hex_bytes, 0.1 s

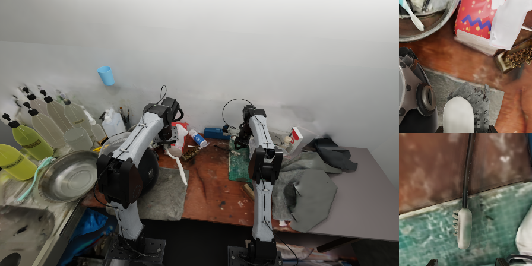R 233 746 609, -15 98 11, 36 -5 93, 47. L -131 626 516, -7 96 28, 98 1 20, 34. Camera 837, 2 73 68, 100 -3 0

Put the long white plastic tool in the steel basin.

8008008008008008007FF83874F7948017F17E6FFF
